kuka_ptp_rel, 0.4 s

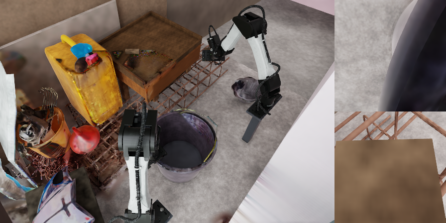R joints -16 135 65 23 21 20, 468 -593 258, 51 -51 -69, -70 -71 1, 94. L joints -48 118 45 -6 4 -40, 206 159 227, 8 -18 -98, -14 -98 17, 64. Camera -176 461 1188, 44 -44 -78, -71 -71 0

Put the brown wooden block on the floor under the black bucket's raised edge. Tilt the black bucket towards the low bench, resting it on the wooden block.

R: PTP_REL {A1 -0.01, A2 0.00, A3 0.00, A4 0.05, A5 0.02, A6 0.00}
L: GRIP(63.1)
